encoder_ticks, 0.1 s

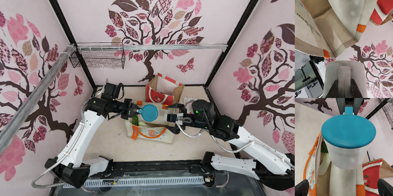R joints 52 56 68 -39 -7 -42, 176 -45 354, 44 78 -46, 83 -14 54, 95. L joints -21 72 83 -63 45 -98, 223 95 338, 17 -81 -57, 82 -21 54, 14. Camera -131 68 878, 64 -2 -77, -3 -100 1
2640,2687,2823,1599,1963,1573,95,1808,2864,2991,1326,2557,935,14

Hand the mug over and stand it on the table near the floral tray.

2653,2668,2821,1640,1990,1570,96,1801,2876,2992,1379,2562,938,0
